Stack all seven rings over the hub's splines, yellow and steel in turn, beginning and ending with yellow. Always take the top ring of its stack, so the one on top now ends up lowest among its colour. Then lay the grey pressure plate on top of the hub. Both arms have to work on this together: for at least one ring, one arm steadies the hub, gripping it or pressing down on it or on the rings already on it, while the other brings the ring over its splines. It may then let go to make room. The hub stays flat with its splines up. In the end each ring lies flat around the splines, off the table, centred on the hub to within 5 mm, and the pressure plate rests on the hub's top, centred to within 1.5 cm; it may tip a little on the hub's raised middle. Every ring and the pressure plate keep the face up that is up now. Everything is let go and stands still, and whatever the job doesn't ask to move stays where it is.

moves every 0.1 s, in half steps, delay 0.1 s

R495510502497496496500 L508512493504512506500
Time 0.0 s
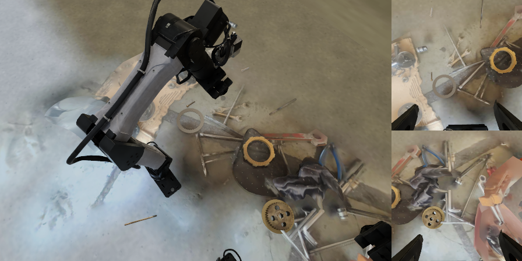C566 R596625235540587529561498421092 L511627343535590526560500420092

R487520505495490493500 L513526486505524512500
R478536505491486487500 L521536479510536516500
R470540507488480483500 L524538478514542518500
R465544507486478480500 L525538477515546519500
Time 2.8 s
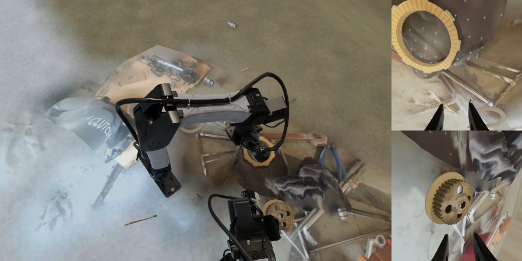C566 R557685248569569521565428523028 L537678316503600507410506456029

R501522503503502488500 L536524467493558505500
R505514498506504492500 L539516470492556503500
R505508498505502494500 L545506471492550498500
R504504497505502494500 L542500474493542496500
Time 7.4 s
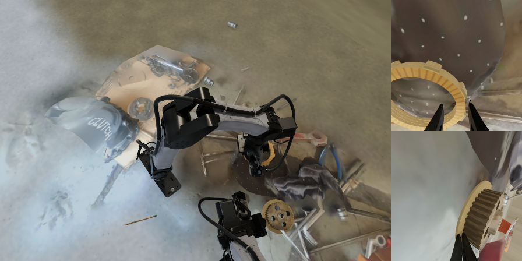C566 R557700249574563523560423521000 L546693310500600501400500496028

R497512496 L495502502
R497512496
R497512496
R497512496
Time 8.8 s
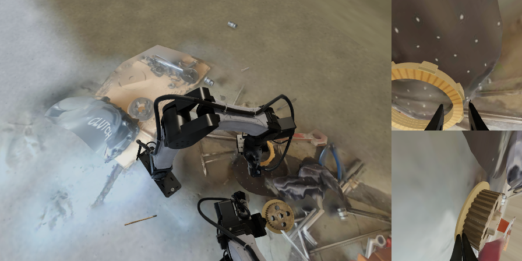C566 R557700249575562523559422520000 L546693310499600501400499496015

R495510496497500505500 L502498501501500498492
R495510496496500507500 L502498501501500498495
R495510496495500506500 L502498501501500498495
R495510496495500506500 L502498501501500498495
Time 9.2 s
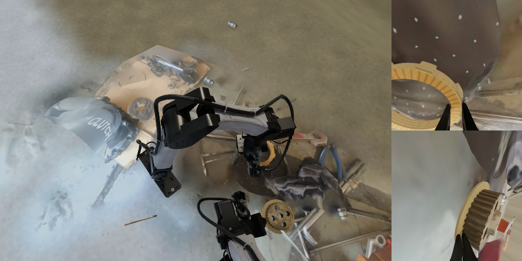C566 R557700249575562523559421520000 L545693310499600501400499496013

R495510496497500505500 L504482497500498500490
R495510496497500505500 L504464495500496500490
R495510496495500506500 L514442480501486498490
R495510496495500506500 L527424467501478494490
R495510496497500505500 L545414453502466487490
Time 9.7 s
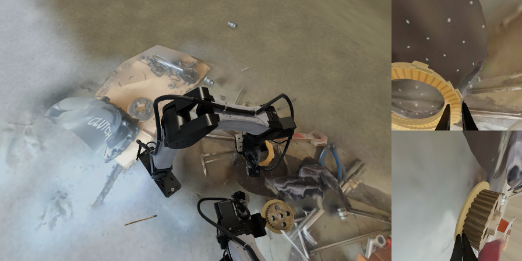C566 R557700249575562523559421520000 L544688308493600500401493490013

R495510496497500505500 L549410441502460487490
R495510496495500506500 L548418430500452487490
R495510496495500506500 L549430424499446488490
R495510496496500507500 L546450416498440490490
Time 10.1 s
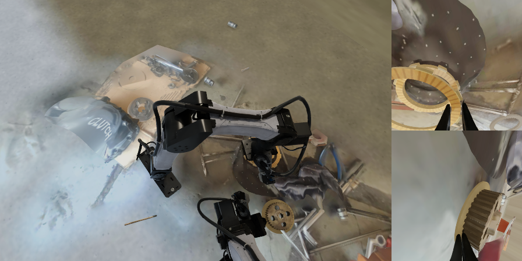C566 R557700249575562523559421520000 L548679299494600500404495474013

R495510496496500507500 L546466411495438493490
R495510496495500506500 L542484409495436497490
R495510496495500506500 L538494409493434501490
R495510496497500505500 L539494408493434501490
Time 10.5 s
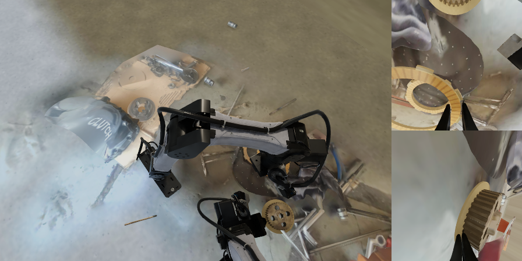C566 R557700249575562523559421520000 L553676287496600499414496449013

R495510496497500505500 L539490408493434501490
R495510496497500505500 L541490407493434501490
R495510496496500505500 L539490406493434501490
R495508496497500505500 L539492406495434502490
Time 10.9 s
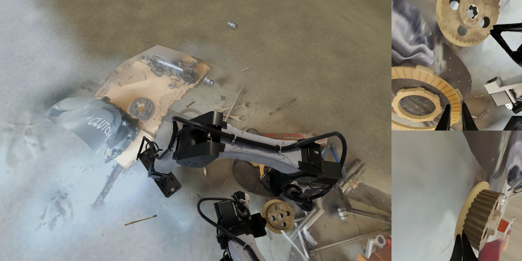C566 R557700249575562523559421520000 L559676273495600496435494424013

R495508496497500505500 L538492405495436502490
R495508496497500505500 L538492405495436502490
R495508497497500505500 L536494404494436504490
R495508497497500505500 L536492404496436505490
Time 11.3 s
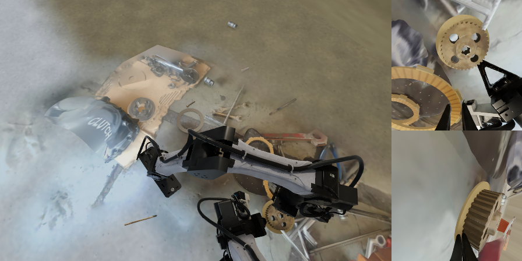C566 R557700249575562523559421520000 L564675259495600493459492409013

R495508497497500505500 L536494404496436505490
R495508497497500505500 L532494411494440504490
R495508497497500505500 L529494418495444502490
R495508497497500505500 L522508437495456502490
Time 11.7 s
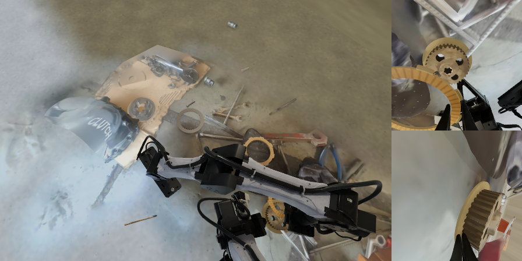C566 R557700249575562523559421520000 L568675249494599491482490402013

R495508497497500505500 L517526448497466501490
R495508497497500505500 L506540465497478501490
R495508497497500505500 L507542472498486499490
R495508497497500505500 L494542481500492504490
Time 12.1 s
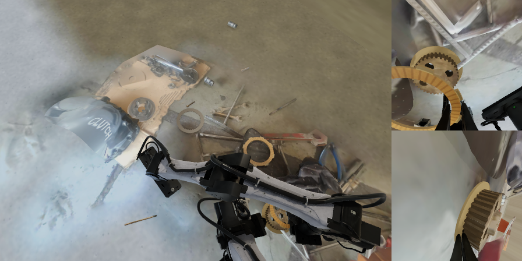C566 R557700249575562523559421520000 L570682245495599490495490401012

R495508497497500505500 L493528483
R495508497497500505500 L495524482
R495508497497500505500 L494520481
R495508497497500505500 L495516482
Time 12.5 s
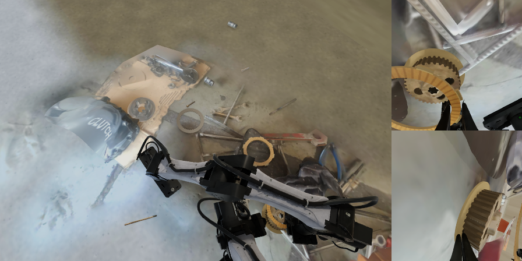C566 R557700249575562523559421520000 L570686245494599490496490401012

R495508497497500505500 L495516482
R495508497497500505500 L495512482
R495508497497500505500 L493510483
R495508497497500505500 L494506481
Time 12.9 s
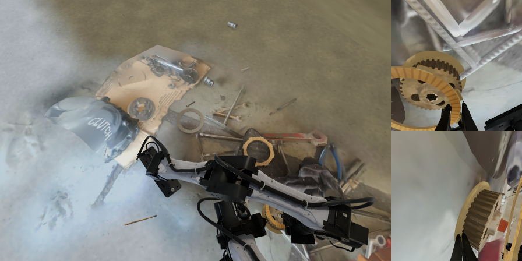C566 R557700249575562523559421520000 L570689245493599490497490401012

R495508497497500505500 L495500482
R495508497497500505500 L496496480
R495508497497500505500 L496496480
R495508497497500505500 L496496480
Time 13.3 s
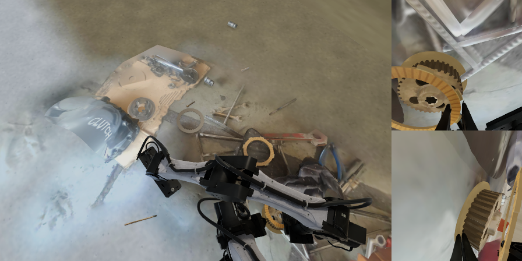C566 R557700249575562523559421520000 L570690245493599490497490401012

R495508497497500505500 L496494480
R495508497497500505500 L496494485
R495508497497500505500 L500494491
R495508497497500505500 L501494498
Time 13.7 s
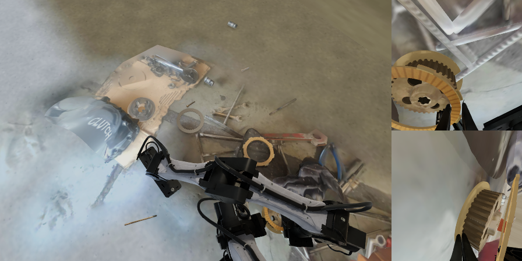C566 R557700249575562523559421520000 L569690243493599490497490401012

R495508497497500505500 L502494501
R495508497497500505500 L502494501
R495508497497500505500 L502494501
R495508497497500505500 L502494501
R495508497497500505500 L502494501
R495508497497500505500 L502494501
R495508497497500505500 L502494501
R495508497497500505500 L502494501
R495508497497500505500 L502496501
R495508497497500505500 L504502495
R495508497497500505500 L504506491
R495508497497500505500 L504508491
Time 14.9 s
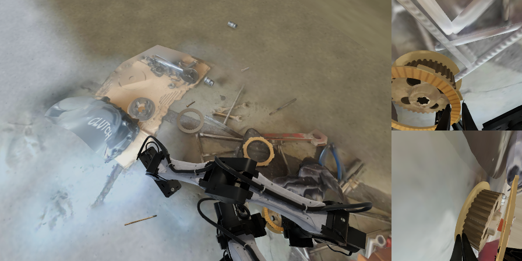C566 R557700249575562523559421520000 L569690243494599490497489401012

R495508497497500505500 L505512489
R495508497497500505500 L504516487
R495508497497500505500 L504520487
R495508497497500505500 L503522488
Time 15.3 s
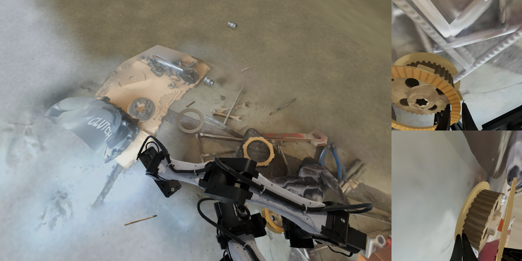C566 R557700249575562523559421520000 L570690242495599489497489401012

R495508497497500505500 L504526491
R495508497497500505500 L503528495
R495508497497500505500 L500528496
R495508497497500505500 L497528496
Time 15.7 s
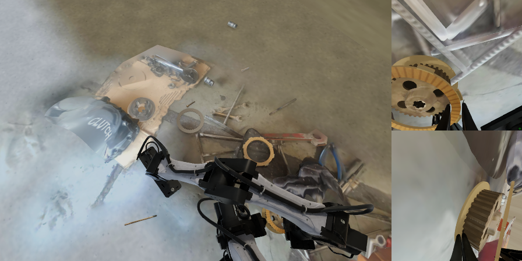C566 R557700249575562523559421520000 L571690241496599488497488401012

R495508497497500505500 L495528497
R495508497497500505500 L495528497
R495508497497500505500 L495528497
R495508497497500505500 L495528497
R495508497497500505500 L496528500
R495508497497500505500 L497524501
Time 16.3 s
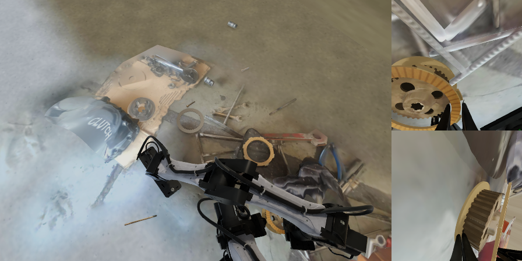C566 R557700249575562523559421520000 L570692241495599489497489401012

R495508497497500505500 L498512499
R495508497497500505500
R495508497497500505500
R495508497497500505500
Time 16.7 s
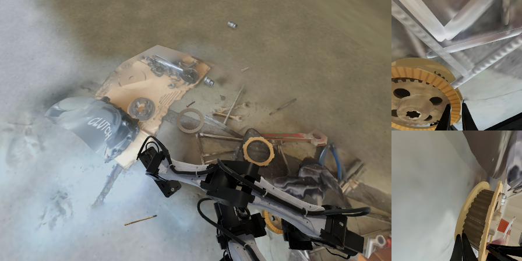C566 R557700249575562523559421520000 L570693240494599489497489401012

R495508497497500505500
R495508497497500505500
R495508497497500505500
R495508497497500505500
R495508497497500505500 L502500501
R495508497497500505500 L502502501
R495508497497500505500
R495508497497500505500
R495508497497500505500
R495508497497500505500
R495508497497500505500
R495508497497500505500
R495508497497500505500
R495508497497500505500
R495508497497500505500
R495508497497500505500
R495508497497500505500
R495508497497500505500
R495508497497500505500
R495508497497500505500
R495508497497500505500
R495508497497500505500
R495508497497500505500
R495508497497500505500
R495508497497500505500
R495508497497500505500 L499500502
R495508497497500505500 L496500503
R495508497497500505500
R495508497497500505500 L499494502
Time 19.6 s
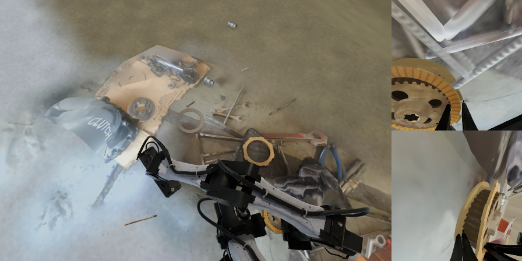C566 R557700249575562523559421520000 L569695241493599490497490401012

R495508497497500505500 L503490499
R495508497497500505500 L503490499
R495508497497500505500 L503490499
R495508497497500505500 L503490499
R495508497497500505500 L503490499
R495508497497500505500 L502492501
R495508497497500505500 L503492499
R495508497497500505500 L502492501
R495508497497500505500 L503492499
R495508497497500505500 L503492499
R495508497497500505500 L503492499
R495508497497500505500 L502492501
R495508497497500505500 L502492501
R495508497497500505500 L503492499
R495508497497500505500 L503492499
R493502496497500505500 L503492499
R488496497497500505500 L503492499
R476486495499500506500 L503494499
R466478492 L502496501
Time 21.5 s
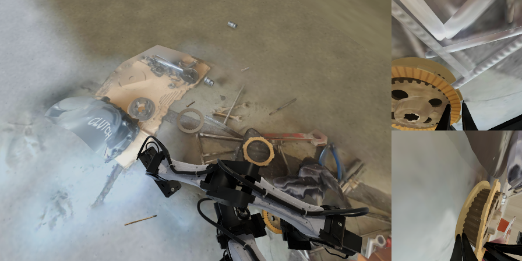C566 R556700247574564521560423524000 L570694241494599490497489401012

R472476507509502504500
R483474525519504503500
R492474530519502498500 L501498498498500499515
R495474529518500495500 L500500500498500499515
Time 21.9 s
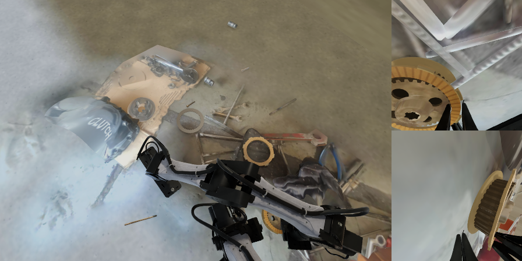C566 R553700244572568518563427525000 L570694241494599490497489401015

R497474530516500494500 L500500500500500500511
R497474530513500495500 L497504501
R501474525512500495500 L496508500
R503480517510498494500 L496508500
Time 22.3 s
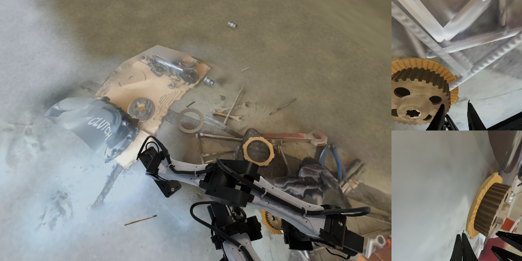C566 R551699247571568520564427522000 L570693240495599489497489401026

R507486508506498492500 L496508500
R507490504504500493500 L496508503
R499480502499500497500 L496490503
R491468505 L496474503
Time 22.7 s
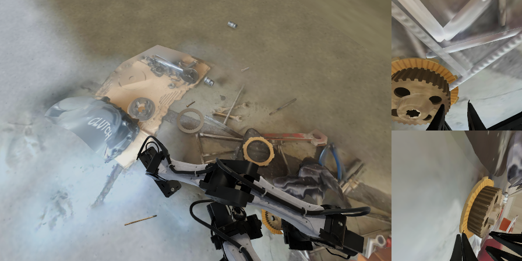C566 R552697247573565521562424522000 L570693241495599489497489401026

R476458513500498509500 L496460507
R465456516499498515500 L501452512497500492500
R455460516497498521500 L487460531497502492500
R446466514495498524500 L470464552501502494500
